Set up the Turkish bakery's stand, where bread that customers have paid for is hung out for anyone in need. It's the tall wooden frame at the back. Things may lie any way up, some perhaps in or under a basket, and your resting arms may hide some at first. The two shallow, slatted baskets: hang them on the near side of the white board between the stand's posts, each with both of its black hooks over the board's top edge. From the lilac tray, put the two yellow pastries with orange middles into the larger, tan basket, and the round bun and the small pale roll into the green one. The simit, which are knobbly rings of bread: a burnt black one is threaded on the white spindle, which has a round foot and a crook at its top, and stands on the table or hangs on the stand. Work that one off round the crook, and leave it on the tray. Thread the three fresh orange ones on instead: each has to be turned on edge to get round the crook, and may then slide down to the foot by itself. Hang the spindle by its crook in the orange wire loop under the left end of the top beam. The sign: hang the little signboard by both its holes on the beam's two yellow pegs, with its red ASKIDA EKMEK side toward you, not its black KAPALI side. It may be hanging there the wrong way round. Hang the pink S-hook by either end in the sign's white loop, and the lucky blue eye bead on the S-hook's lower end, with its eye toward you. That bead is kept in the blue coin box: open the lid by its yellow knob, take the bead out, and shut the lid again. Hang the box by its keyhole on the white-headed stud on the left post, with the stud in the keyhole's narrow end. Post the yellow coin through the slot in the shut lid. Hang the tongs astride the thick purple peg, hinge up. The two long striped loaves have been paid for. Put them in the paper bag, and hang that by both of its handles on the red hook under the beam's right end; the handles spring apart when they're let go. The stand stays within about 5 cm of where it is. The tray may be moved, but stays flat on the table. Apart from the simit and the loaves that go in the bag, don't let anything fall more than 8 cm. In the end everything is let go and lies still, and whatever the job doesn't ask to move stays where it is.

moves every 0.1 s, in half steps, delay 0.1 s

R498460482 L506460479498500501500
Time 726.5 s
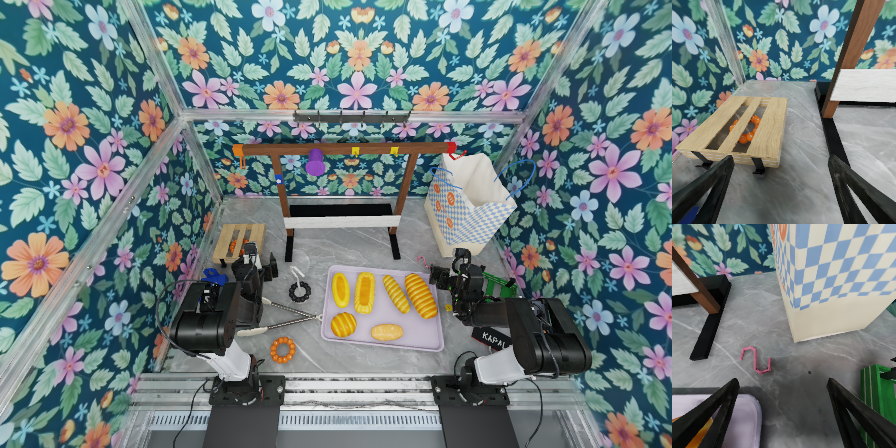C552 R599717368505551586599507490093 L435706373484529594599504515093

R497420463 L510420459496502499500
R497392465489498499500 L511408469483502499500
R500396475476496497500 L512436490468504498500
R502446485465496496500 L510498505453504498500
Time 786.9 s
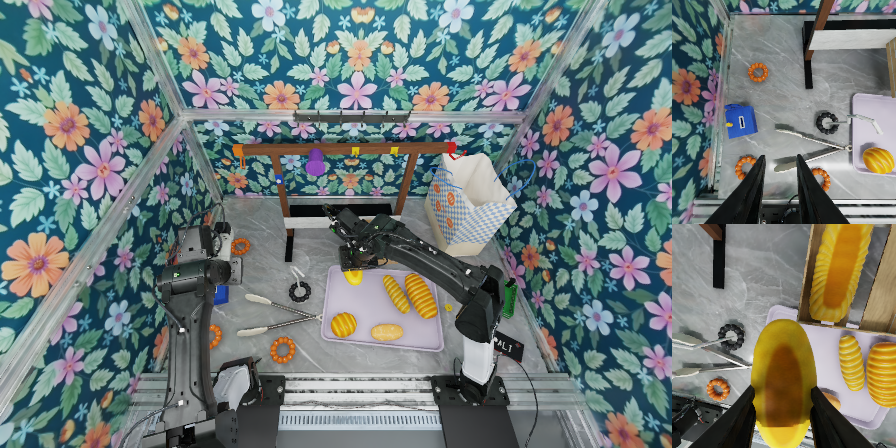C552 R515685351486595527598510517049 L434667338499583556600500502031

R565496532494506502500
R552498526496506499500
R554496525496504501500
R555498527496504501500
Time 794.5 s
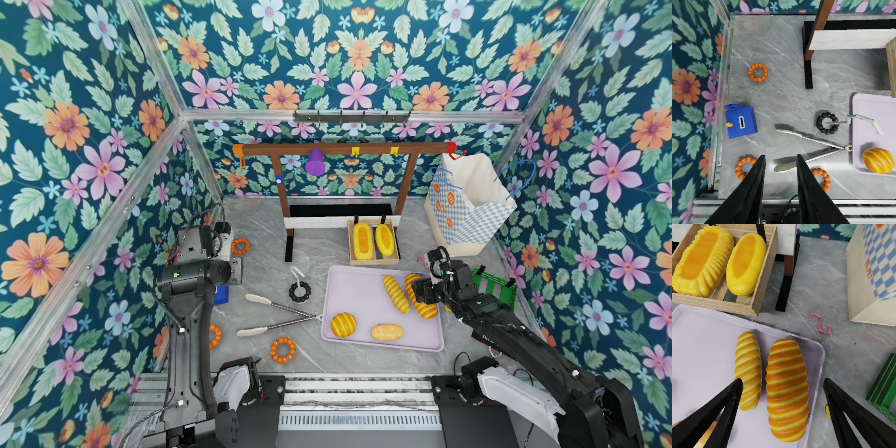C552 R573702347483572567597501523086 L434667338499583556600500502031

R500530487505494503500
R498522492506494505500
R498518494508496504500
R500522492506496505500
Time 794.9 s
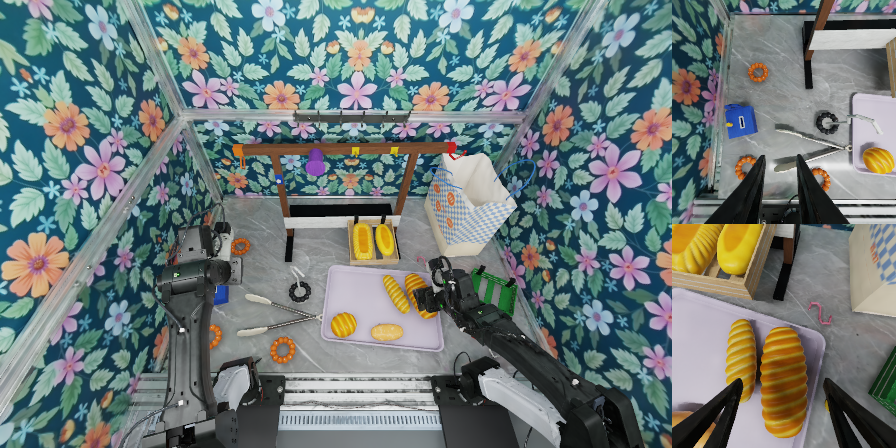C552 R575707343483572567597500524086 L434667338499583556600500502031

R498520492505496503500
R496518495505496503500
R497516497505496503500
R499516496505496503500
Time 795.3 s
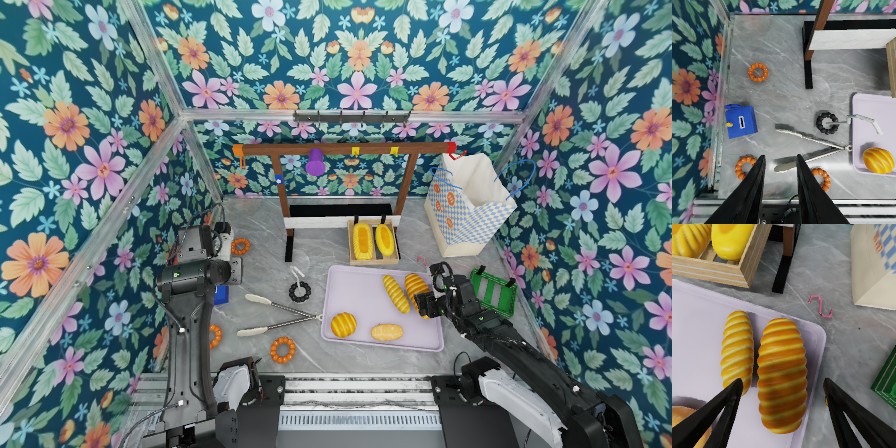C552 R576710341484573567597499525086 L434667338499583556600500502031

R499516496505496503500
R497516497503496503500
R496512501504498505500
R493508504504498505500
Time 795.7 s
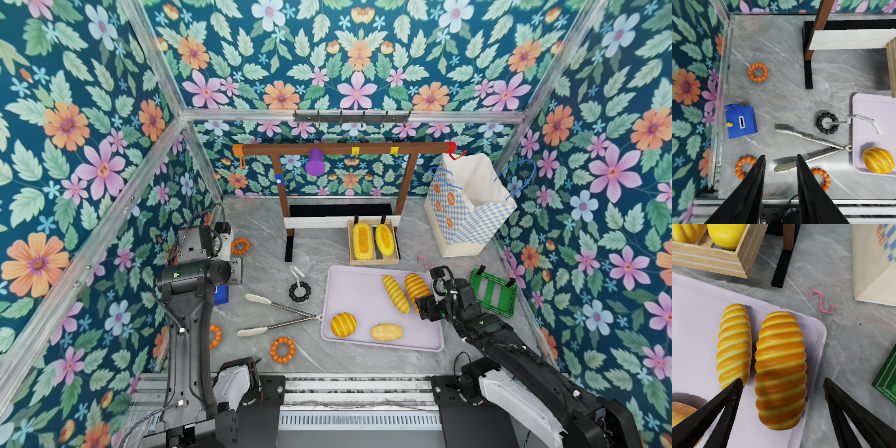C552 R577712339484573567597498526086 L434667338499583556600500502031

R493506504504498505500
R493504504506498505500
R493504504504498505500
R493506504504498505500
R491502505504498505500
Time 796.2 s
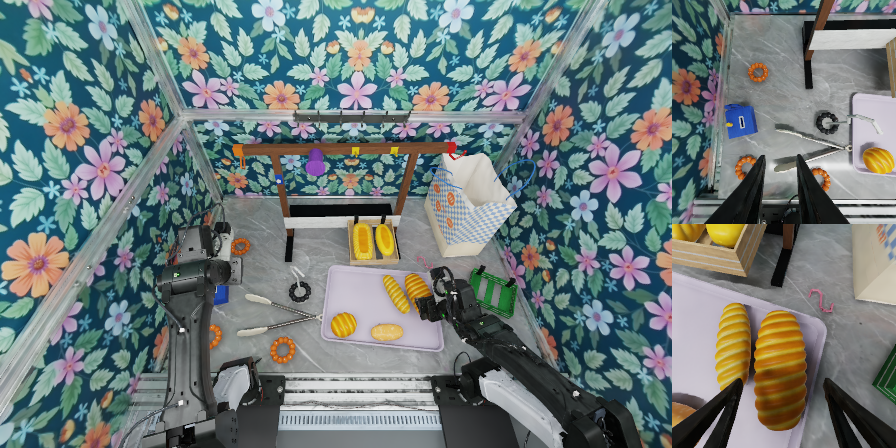C552 R577713339484573567597498525086 L434667338499583556600500502031

R494500506
R495500504
hold
hold
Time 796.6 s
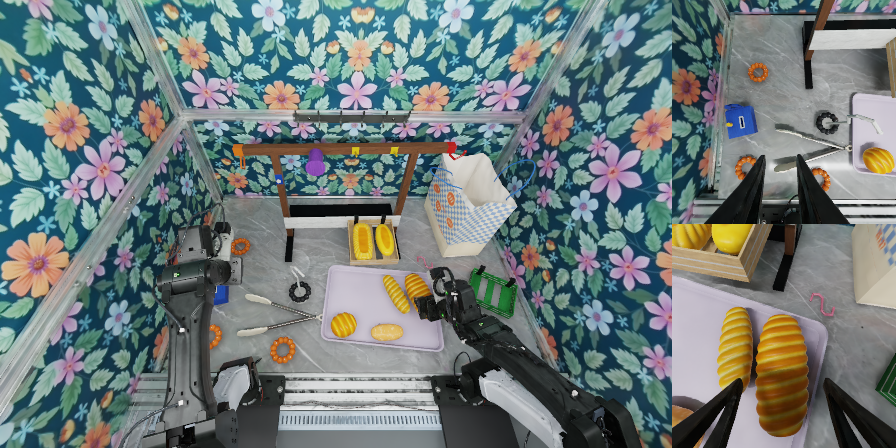C552 R576712340482571569597499526086 L434667338499583556600500502031

hold
hold
R499508504
R497514511
R495518518500498500500
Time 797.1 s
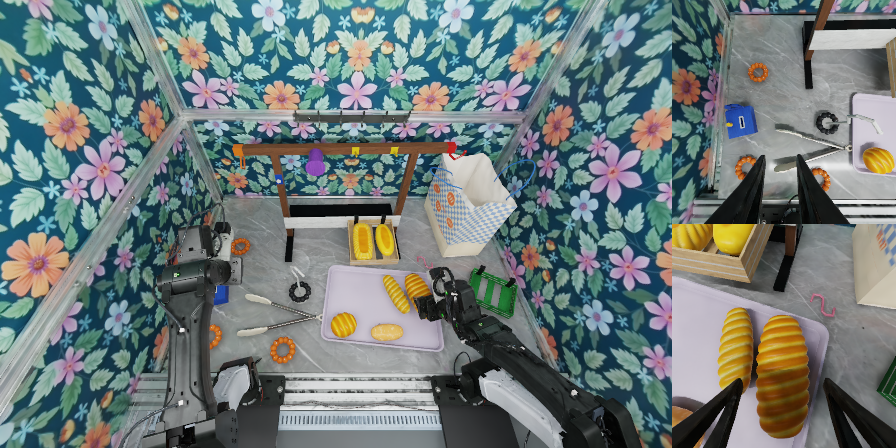C552 R576713340482570569596499526086 L434667338499583556600500502031

R492518521
R491512524
R489506526507496502500
R489504526507496502500
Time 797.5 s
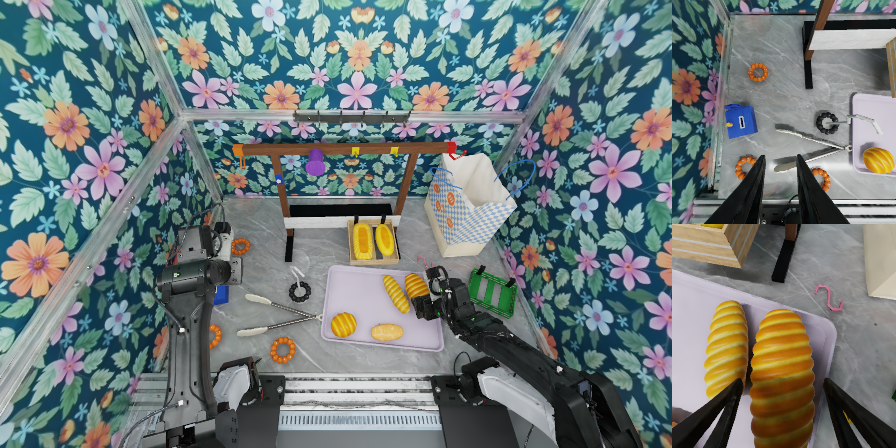C552 R575718342482573566597500526086 L434667338499583556600500502031

R491506524506496500500
R492506521506498500500
R494506521506498500500
R493506519
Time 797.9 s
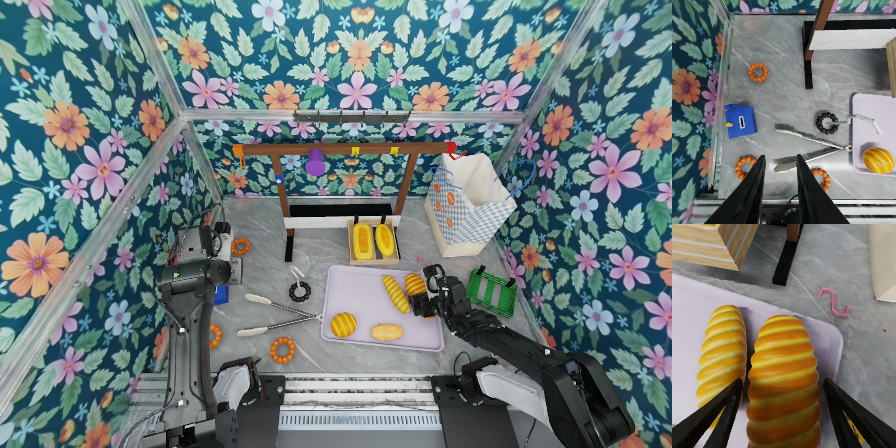C552 R574720345481572566596500527086 L434667338499583556600500502031

R494506521
R494506521
R495506518
R497502516
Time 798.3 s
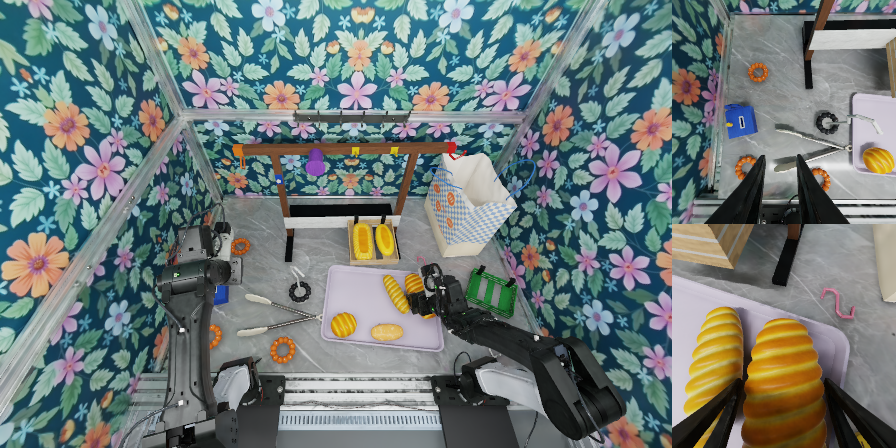C552 R573723347481572567596500527086 L434667338499583556600500502031

R497500516
R497502516
R497506516
R495506516
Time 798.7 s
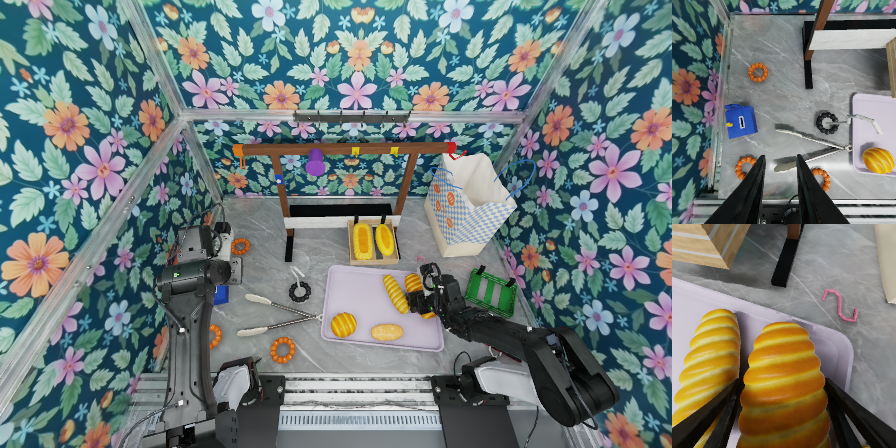C552 R573724349481572567596500527086 L434667338499583556600500502031

R496500514
R497496511
R497492509
R498494507
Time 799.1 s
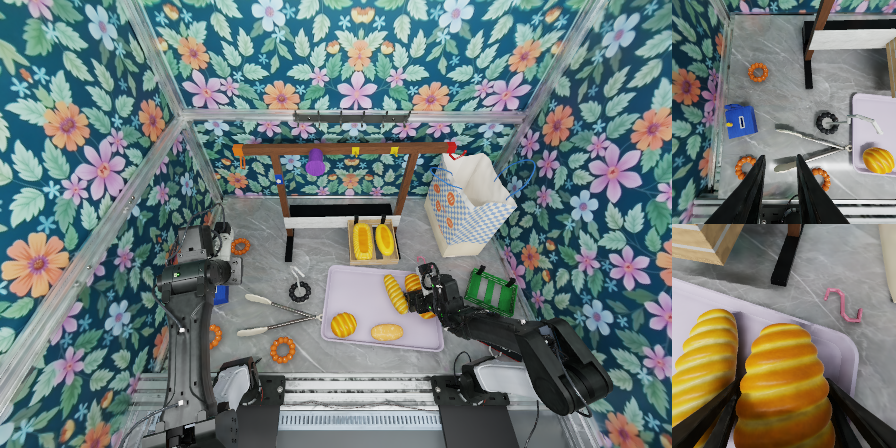C552 R573725350481572567596500527086 L434667338499583556600500502031

R497496505501498497495
R499496504501498497495
R499496504501498497494
R499496504501498497494
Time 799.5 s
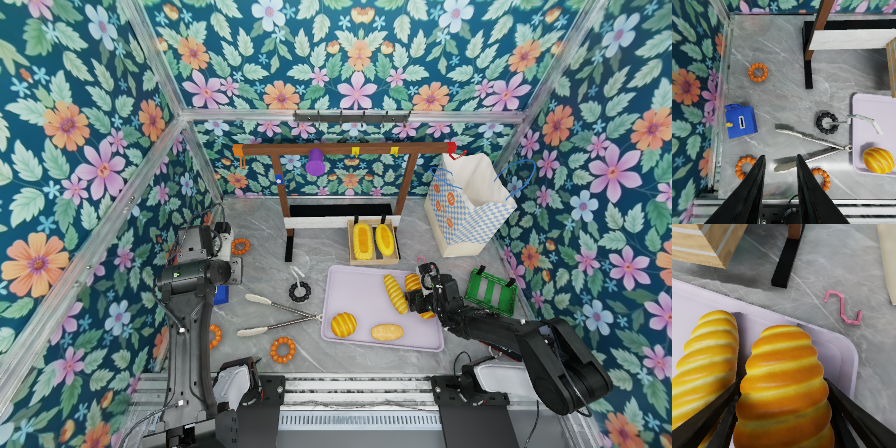C552 R573725350481571568596500527081 L434667338499583556600500502031

R499496504500500500494
R499496504500500500494
R499496504500500500494
R499496504500500500494
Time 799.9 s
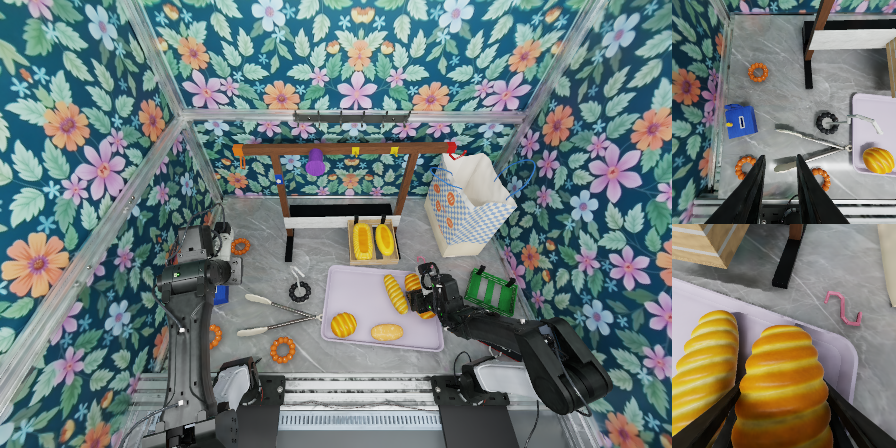C552 R573725350481571568596499528073 L434667338499583556600500502031

R501498502500500500494
R500500500500500500494
R501502497498500501494
R499502498498500501494
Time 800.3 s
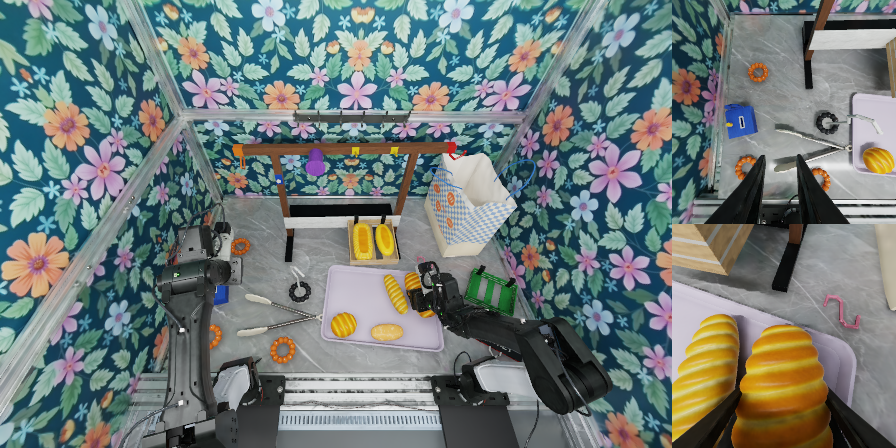C552 R572724351481571568596499528067 L434667338499583556600500502031

R499502498498500501494
R499502498500500500495
R499500498500500500495
R500500500500500500507
hold
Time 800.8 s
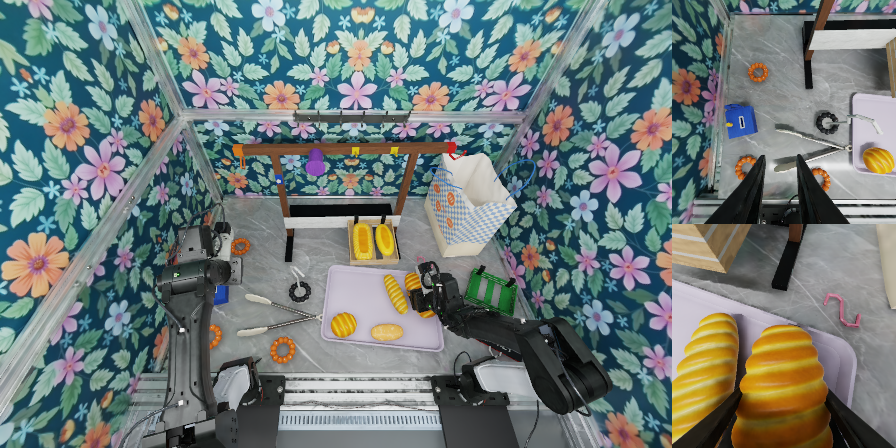C552 R573724351481571568596499528066 L434667338499583556600500502031

hold
hold
R500462500
R500422500
R509386516505502503500
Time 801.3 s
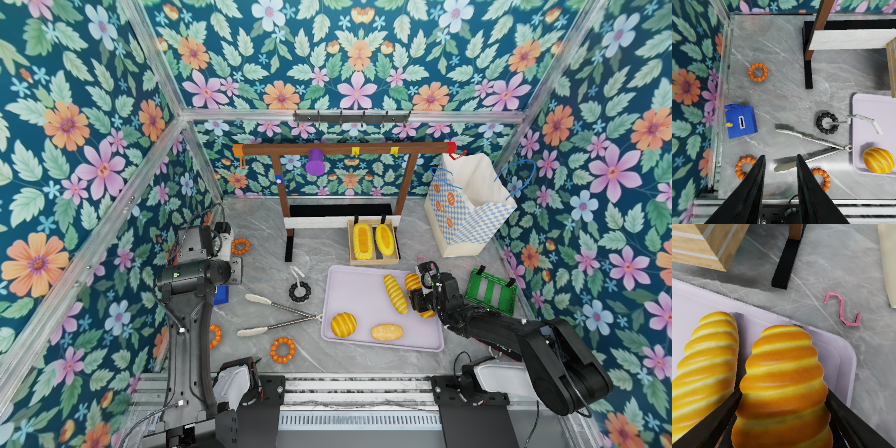C552 R573722351481572567596499528066 L434667338499583556600500502031

R520376523505502503500
R538398526500504500500
R542412527496502499500
R539410532499502503500
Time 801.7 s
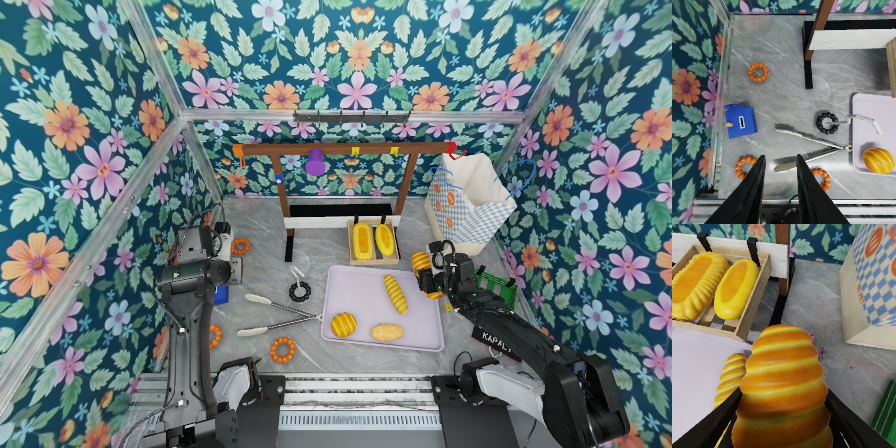C552 R576700359482565574597500524066 L434667338499583556600500502031

R535400539503500503500
R532398542506500505500
R533402544506498505500
R531400545506498505500
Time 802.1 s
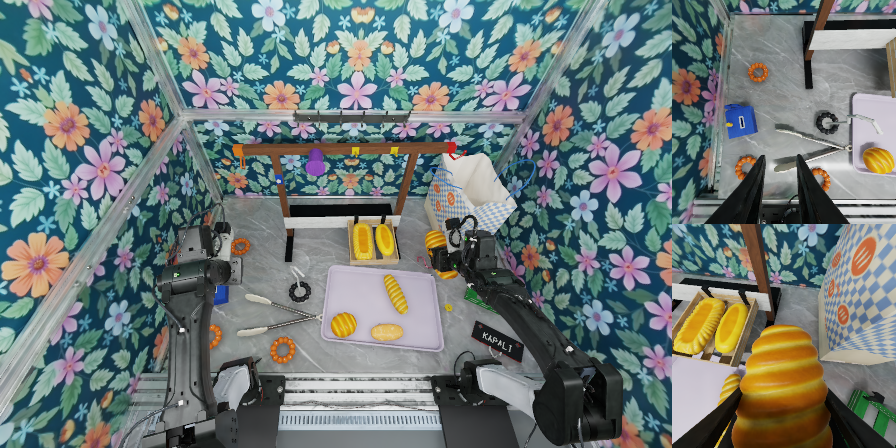C552 R583682367483561578598501520066 L434667338499583556600500502031

R531398545506498505500
R530396547508500504500
R531396547508500506500
R537404551508500506500
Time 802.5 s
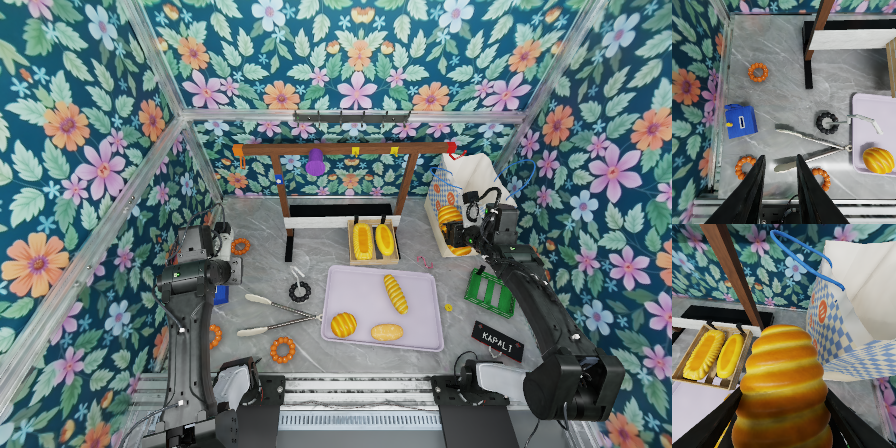C552 R590664377484555582598502518066 L434667338499583556600500502031

R545408555510502505500
R552418565514500504500
R557426574516498503500
R556440571517496501500
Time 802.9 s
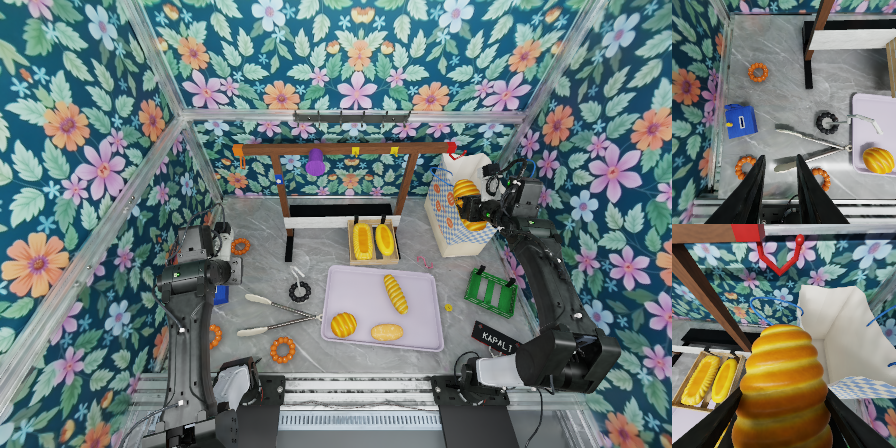C552 R599648388486549586599503514066 L434667338499583556600500502031

R550452566517496501500
R543456558518494498500
R546452559520496498500
R553446563522500495500
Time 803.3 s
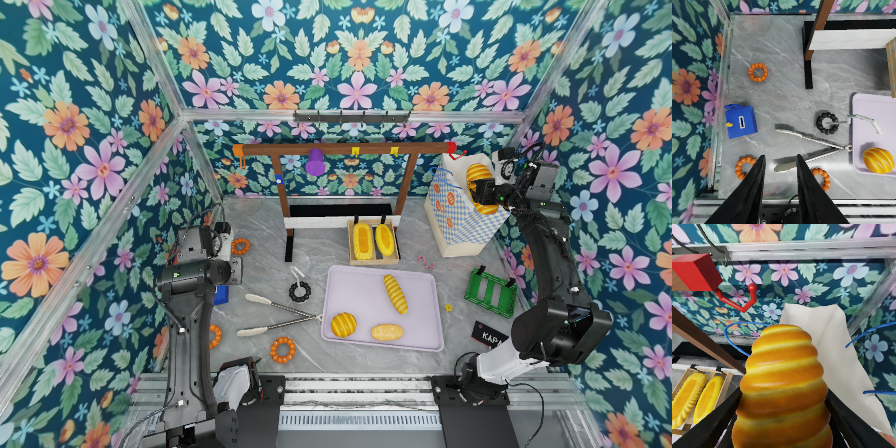C552 R609643398486545588599504514066 L434667338499583556600500502031

R555448562520502496500
R552468565520504496500
R550492566517504495500
R538504555515502495500
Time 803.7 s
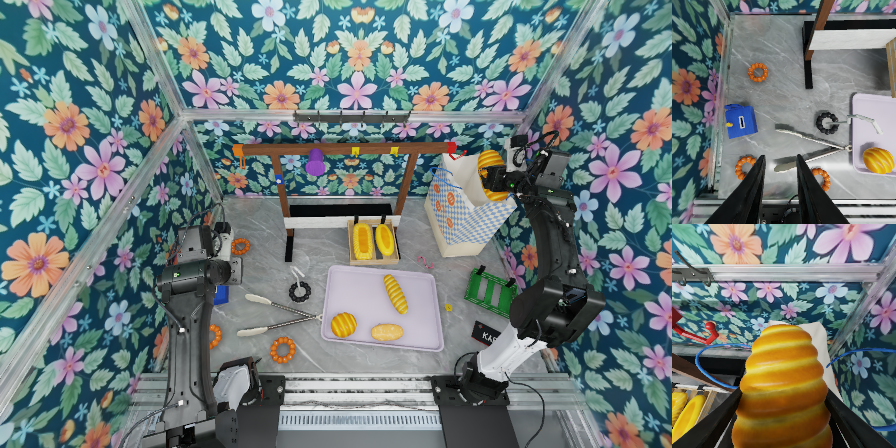C552 R618640408489540591599502511066 L434667338499583556600500502031

R523510547513500496500
R509506535515500495500
R500494525515498495500
R498502520513498496500
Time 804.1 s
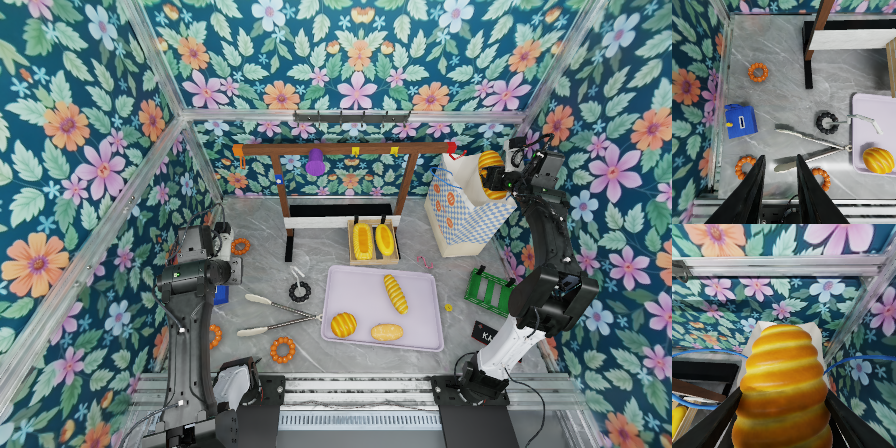C552 R622645414491539592600502509066 L434667338499583556600500502031

R500514519510500497500
R499522517508500498500
R499522517506500498500
R499518517506500498500
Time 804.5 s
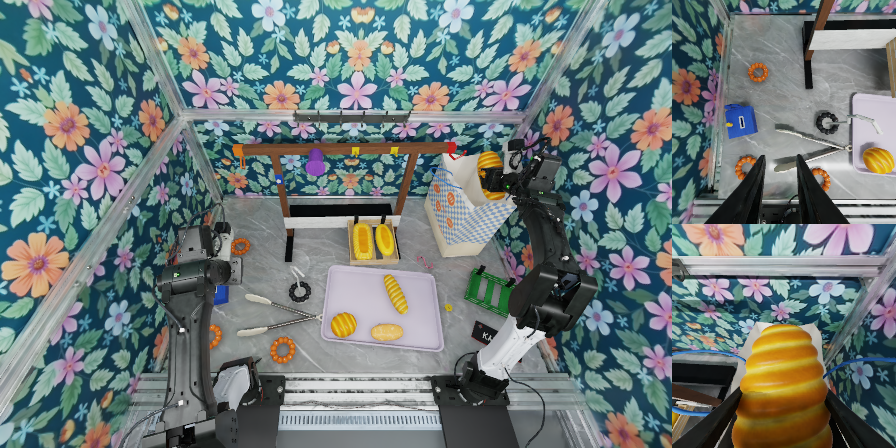C552 R622647415491537593600501510066 L434667338499583556600500502031

R499516517506500498500
R497516516506500498500
R497518516
R497520516
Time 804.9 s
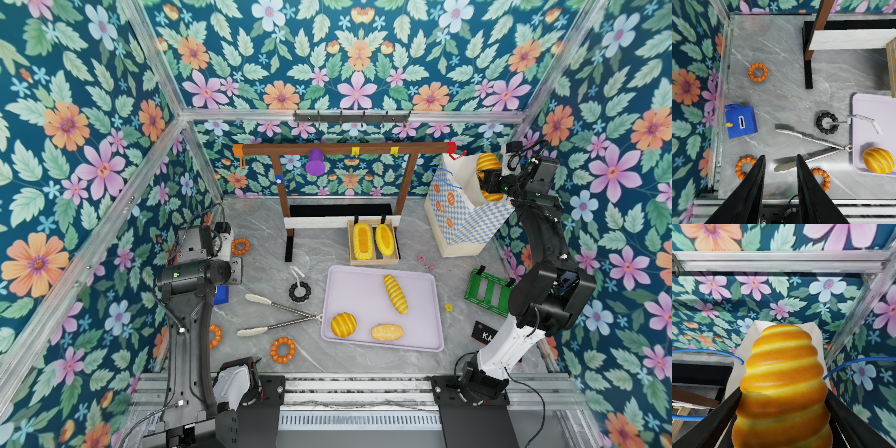C552 R623649417491536593600501510066 L434667338499583556600500502031

R495518516
R494514514
R493508513
R495504510
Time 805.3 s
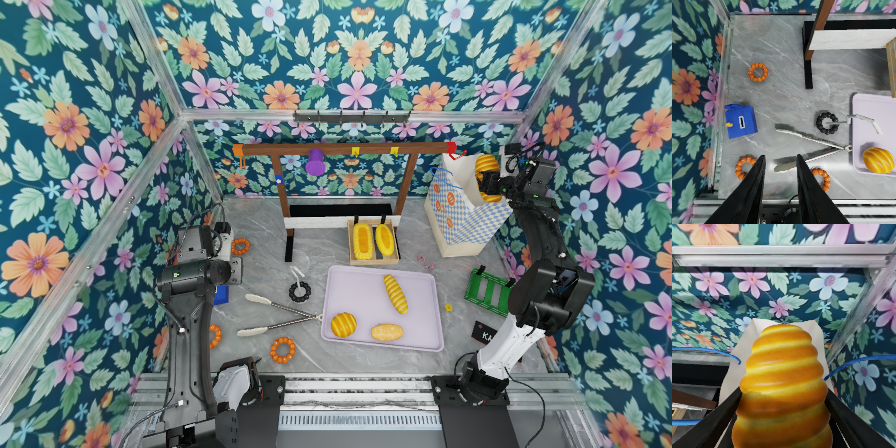C552 R623651417491536593600501510066 L434667338499583556600500502031

R495504510
R494506508
R494506508
R497502505
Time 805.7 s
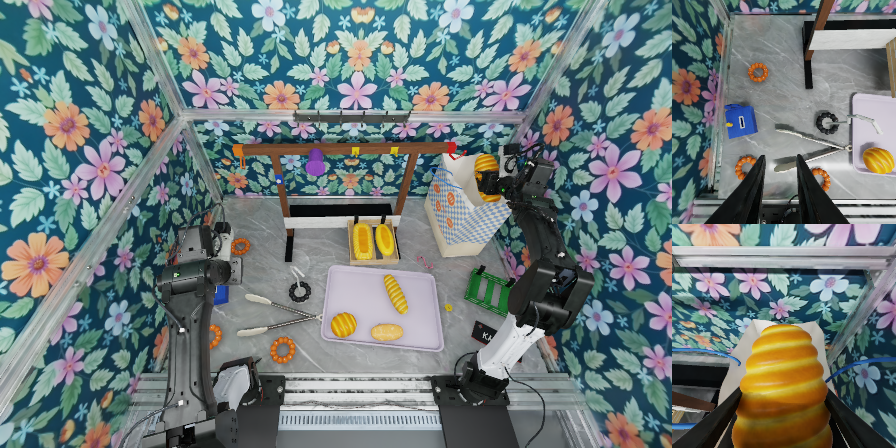C552 R622651418491535593600500510066 L434667338499583556600500502031

hold
hold
hold
hold
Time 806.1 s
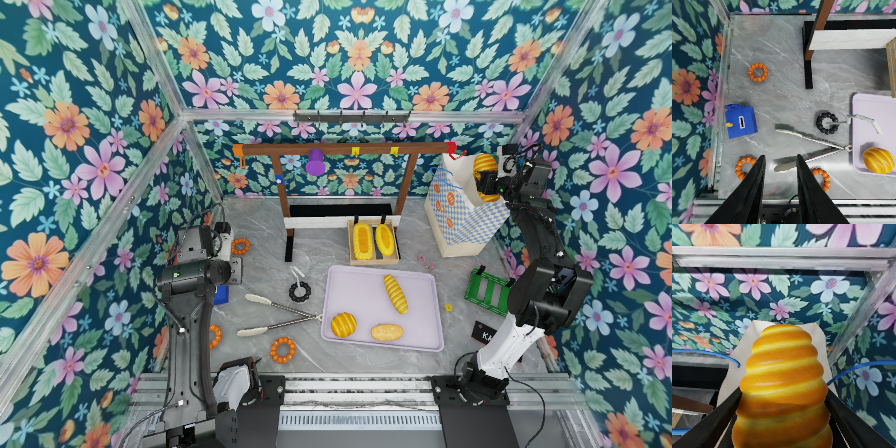C552 R622651419491534594600499510066 L434667338499583556600500502031

hold
R499502498500500500523
R499502498500500500523
R499500498500500500514
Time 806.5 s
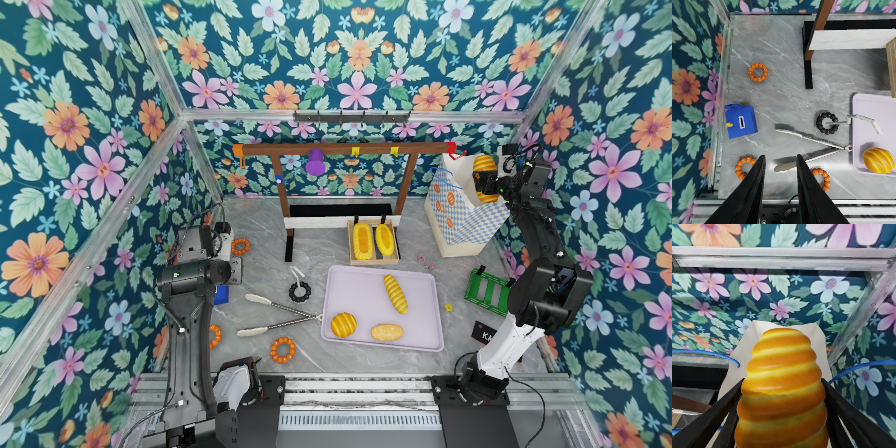C552 R622652419491534594600499510081 L434667338499583556600500502031

hold
hold
hold
R503462484
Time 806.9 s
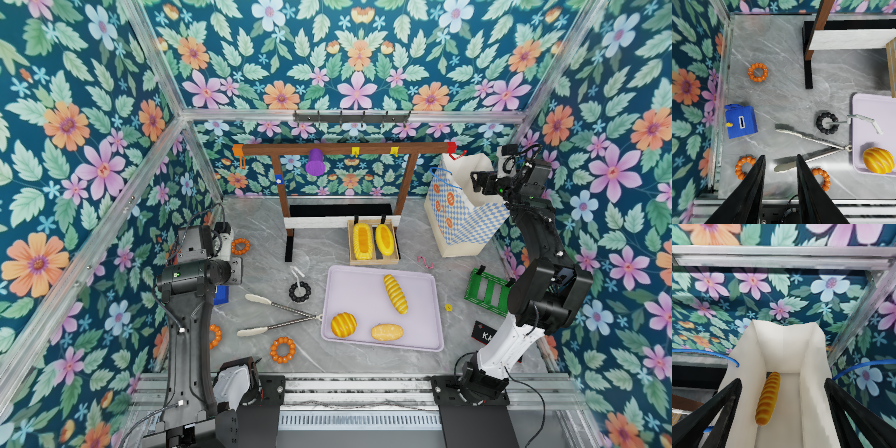C552 R622652419491534594600499510088 L434667338499583556600500502031

R506426471
R486406450496498501500
R464396434497496503500
R443440419491494505500
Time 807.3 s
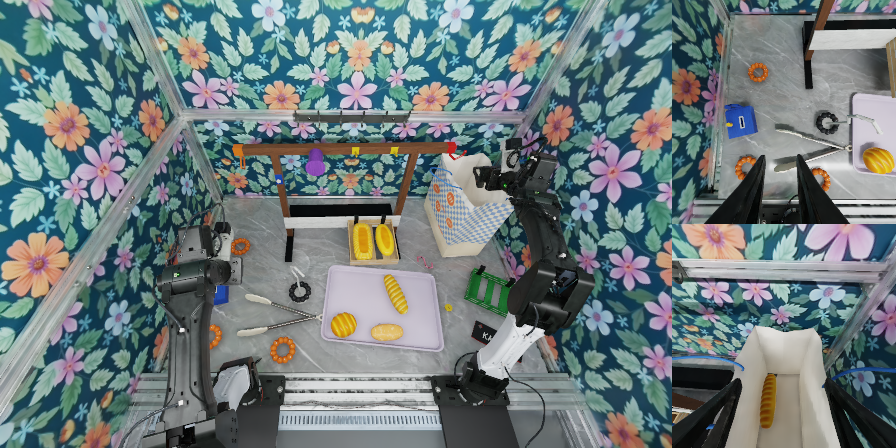C552 R622645417491534594600499510088 L434667338499583556600500502031

R432476417487494506500
R421506422485492505500
R427532427483492505500
R438542429483496505500
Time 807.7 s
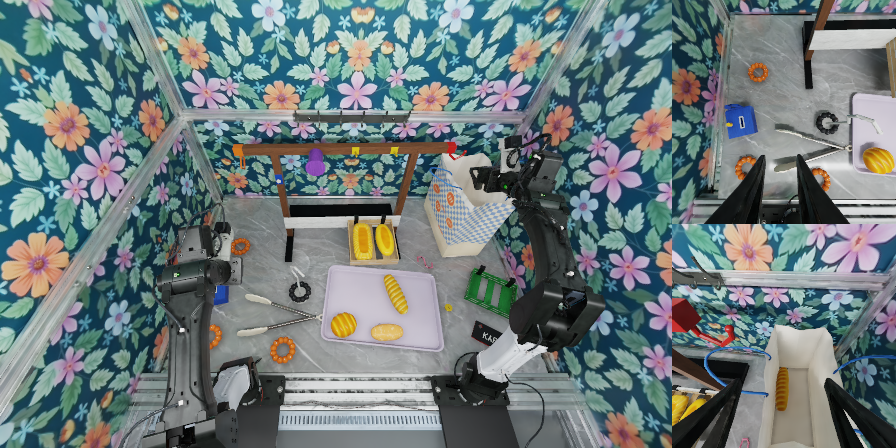C552 R611639406486537592599501514088 L434667338499583556600500502031

R444540428483496505500
R443532426487496504479
R445528425488496502479
R448532422488498502489
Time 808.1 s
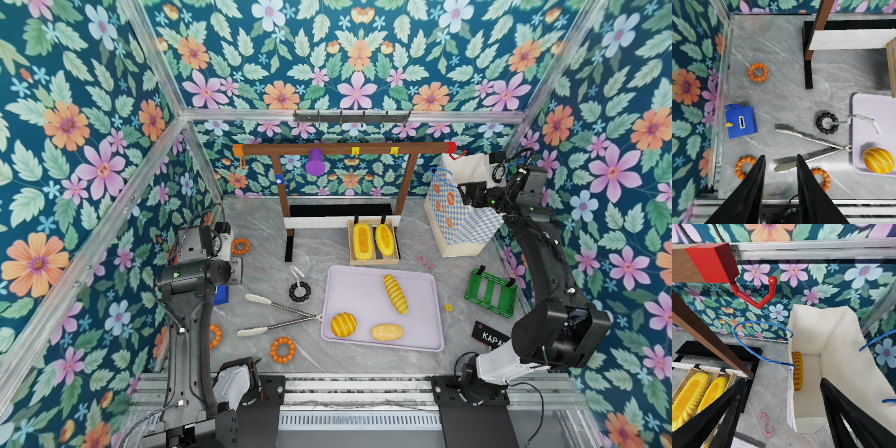C552 R601647396483543588598504517074 L434667338499583556600500502031

R453536425488498502500
R457544423486498502500
R460546425486498502500
R464550425485498500500
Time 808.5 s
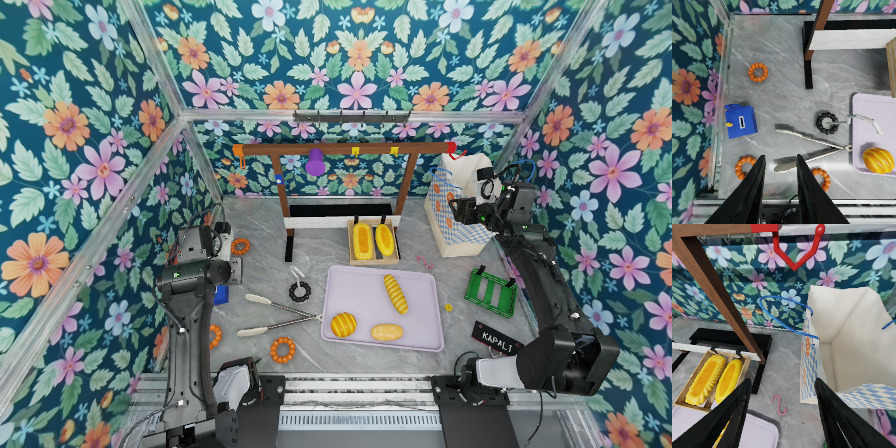C552 R593653385480548586598505520068 L434667338499583556600500502031

R466552425485496500500
R468556424485496500500
R469560428487496500500
R468564431487496498500
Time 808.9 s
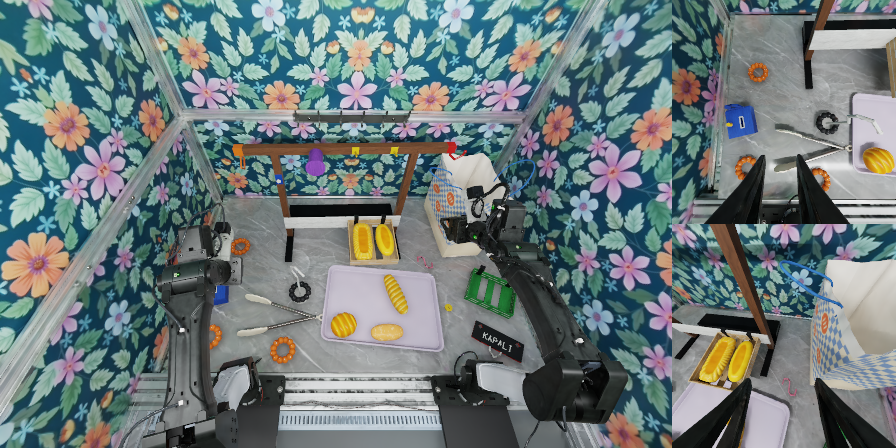C552 R587661375478552582597506523068 L434667338499583556600500502031

R471564434487498498500
R469564443489498497500
R471566446491498497500
R470566451492498496500
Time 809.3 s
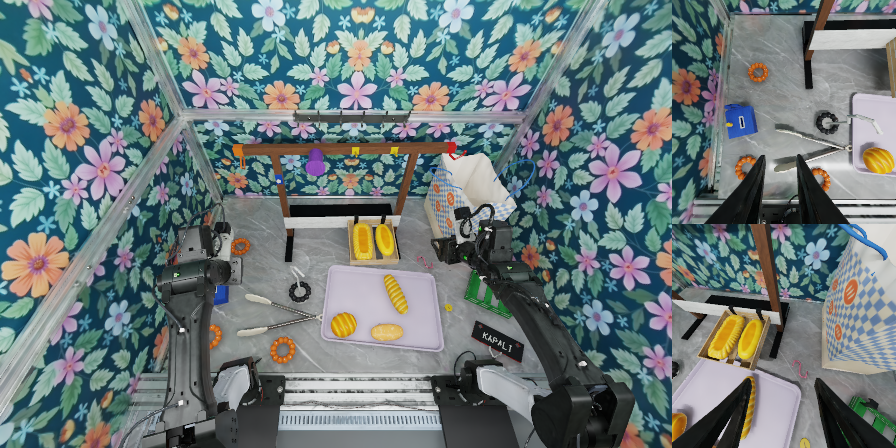C552 R580672364475558577596507526068 L434667338499583556600500502031

R482540470
R481536474499500496500
R478540476499500496500
R470558465496498495500
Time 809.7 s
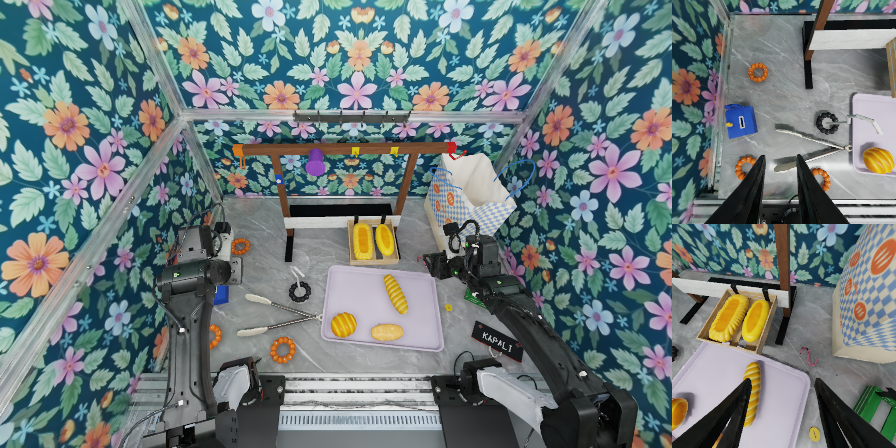C552 R576682358474562574596506529068 L434667338499583556600500502031

R481540474
R483538478499502496500
R480540477501500496500
R471558467498498494500
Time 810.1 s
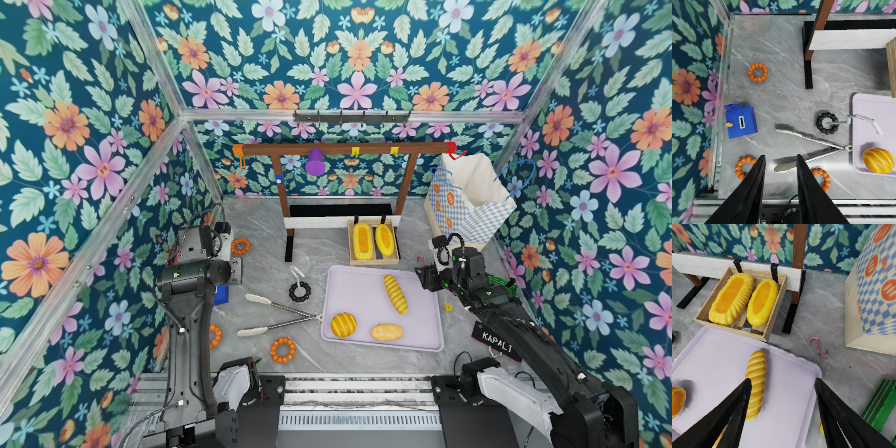C552 R571691352474565571595504531068 L434667338499583556600500502031

R482542476
R483538480499502498500
R479540479501504497500
R472552471499500496500
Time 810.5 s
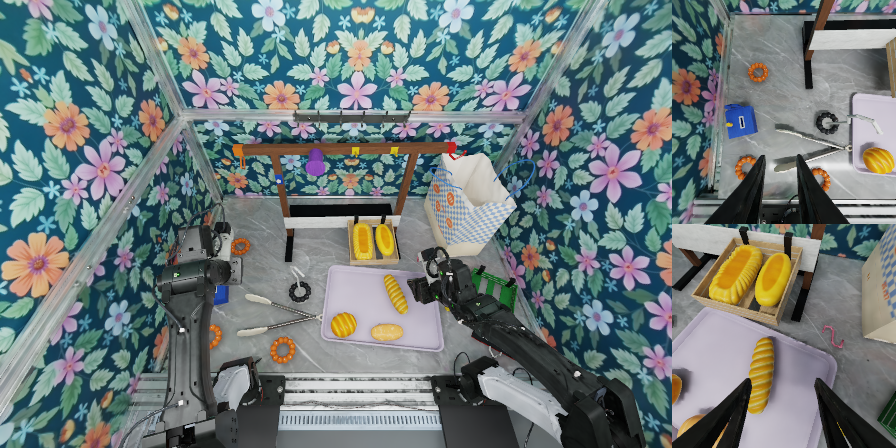C552 R566700347473568568594502534068 L434667338499583556600500502031

R481540479
R490532488499504498500
R491528490
R488534487499504496500
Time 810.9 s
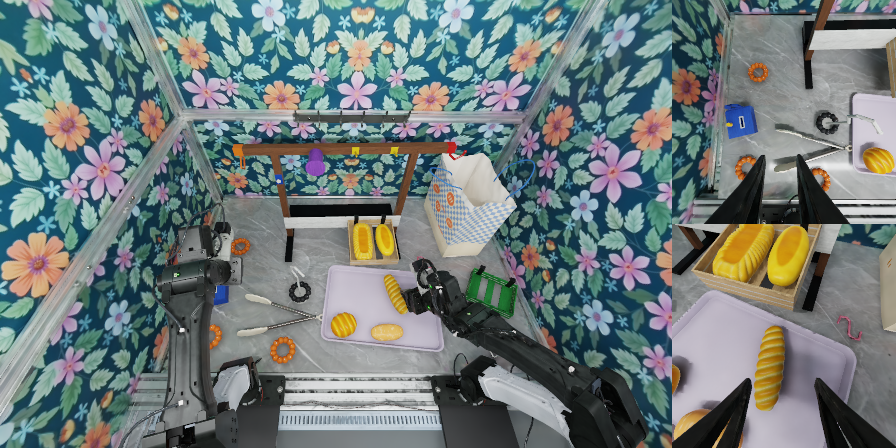C552 R562707343473569567593501537068 L434667338499583556600500502031

R490530488
R496524493499504496500
R498518494
R498516494
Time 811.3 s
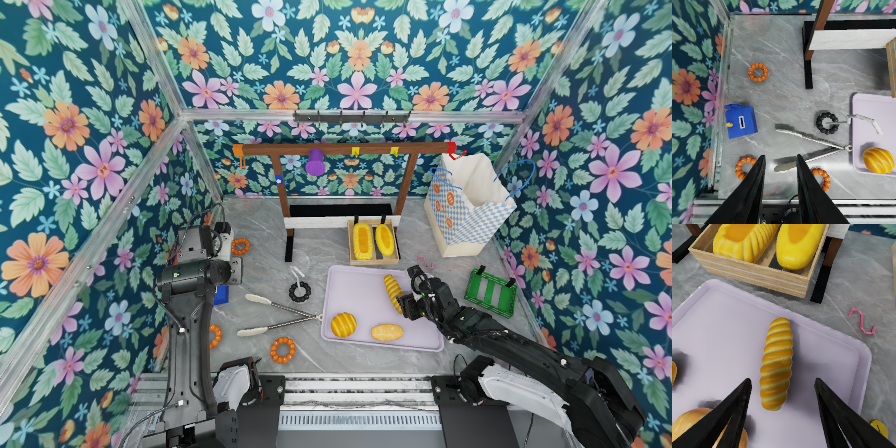C552 R559711340473570566593500537068 L434667338499583556600500502031

R498518494
R498520494497502497500
R500520494
R501514496
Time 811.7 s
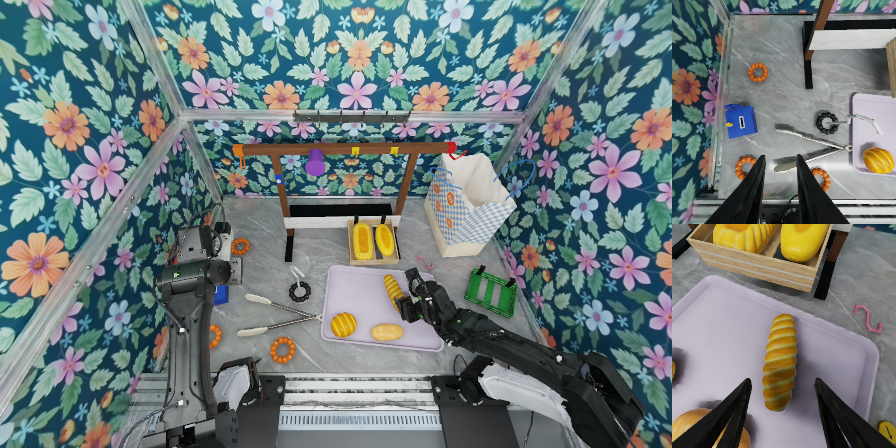C552 R558713339473571566593500538068 L434667338499583556600500502031

R503510497
R506506498
R506506498
R506506498
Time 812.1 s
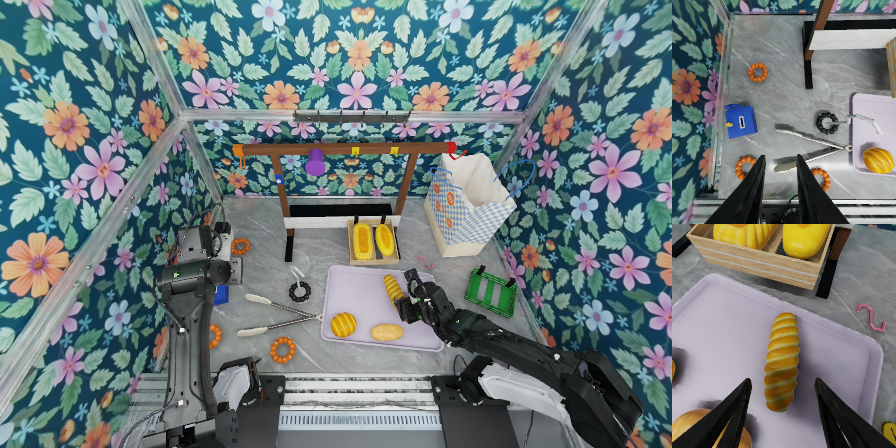C552 R558714339473571566593500537068 L434667338499583556600500502031

R506508498
R506508498
R503506497
hold
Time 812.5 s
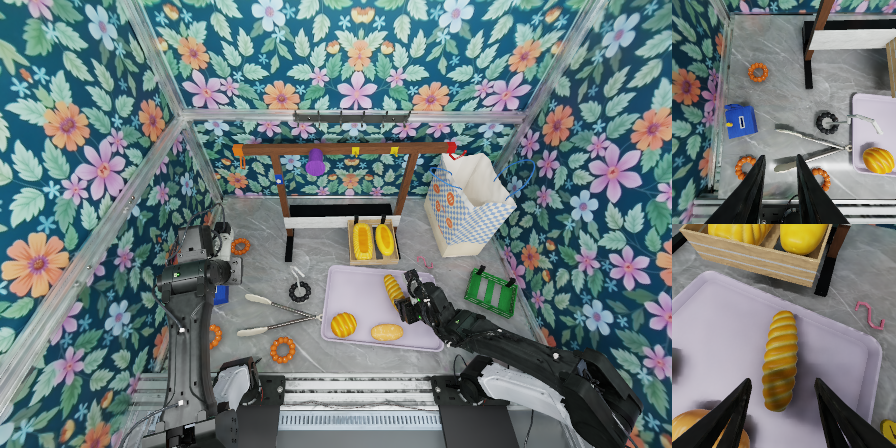C552 R558715339474571566593500537068 L434667338499583556600500502031

hold
hold
R495508506500504500500
R490516514500506500500
R486520521500508500500
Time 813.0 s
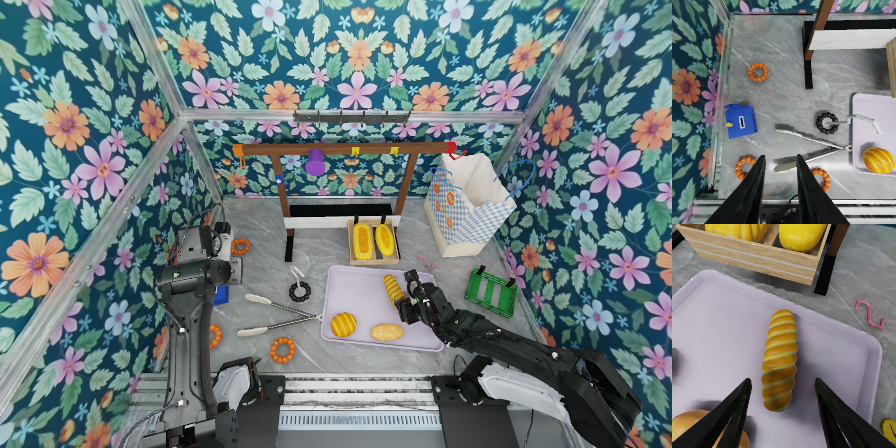C552 R558716339476572565593499536068 L434667338499583556600500502031

R485514526503510503500
R482504529506508506500
R480498529508508506500
R481496531508508506500
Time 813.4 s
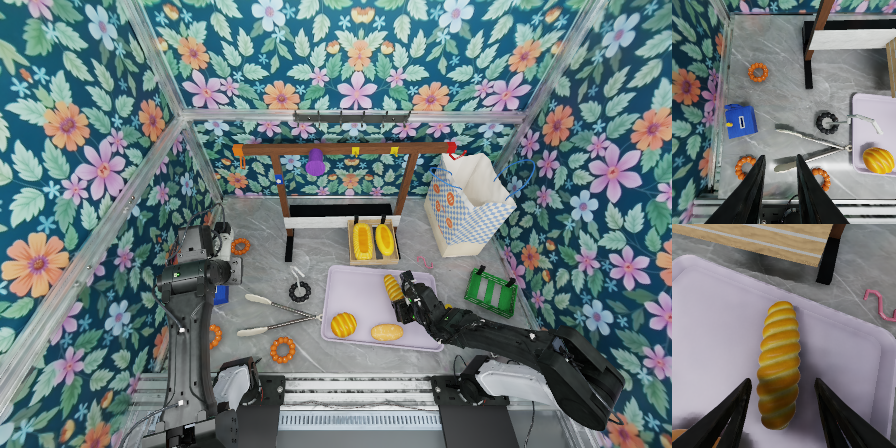C552 R557721340480574564595498532068 L434667338499583556600500502031

R482496531508506506500
R483492533509506508500
R482488535509504508500
R482490535509504508500
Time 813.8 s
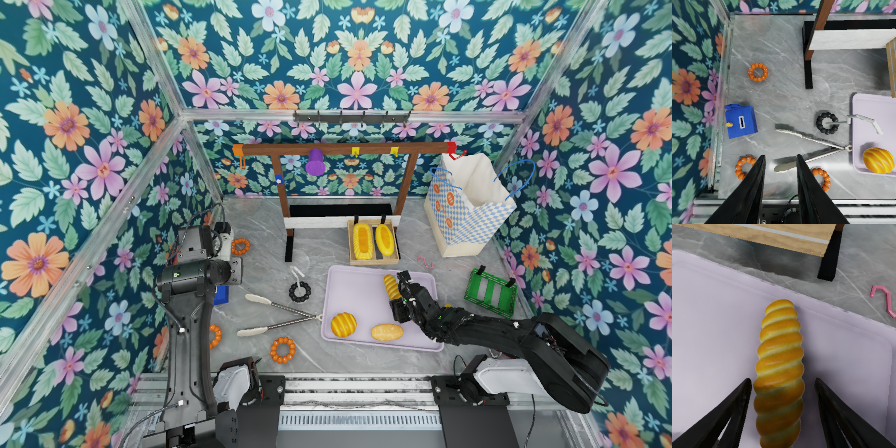C552 R556724342481574564595497530068 L434667338499583556600500502031

R484490536509502508500
R485486532509502508500
R486484534509502508500
R485486532508500506500
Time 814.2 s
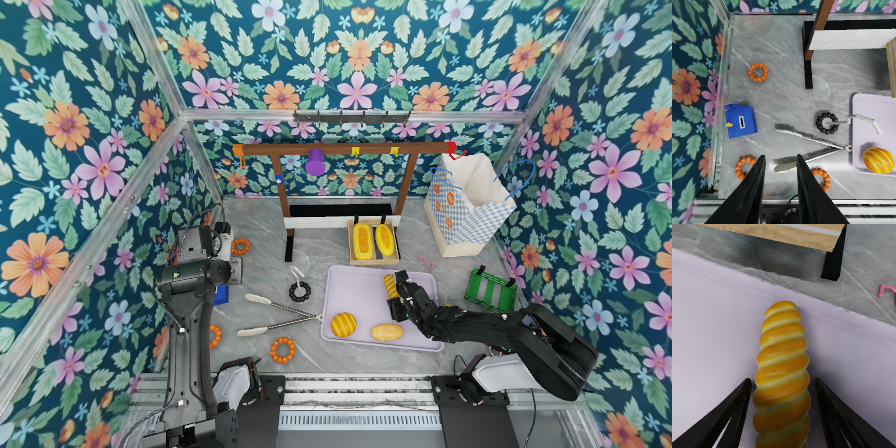C552 R555726344481574565595498530068 L434667338499583556600500502031

R487488531508500504500
R487490531508500504500
R486490534508500506500
R487488531506500505500
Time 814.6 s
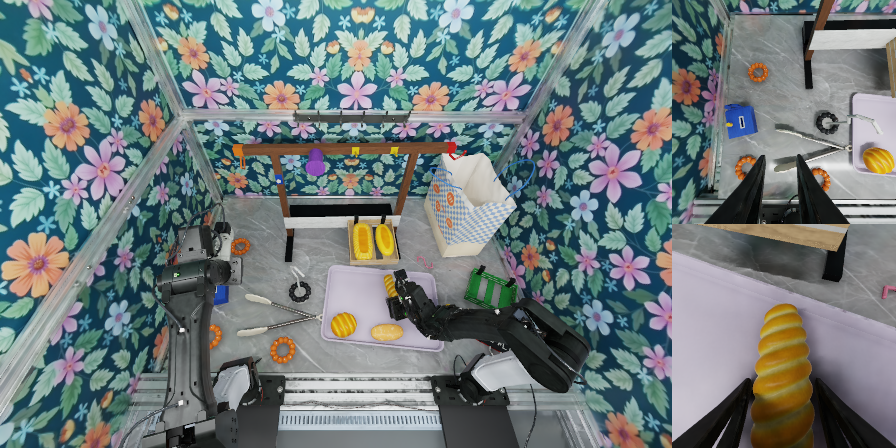C552 R555728345481573565596498529068 L434667338499583556600500502031

R488484527506500505500
R490484520505498503495
R491486518505498503495
R493486517505498503494
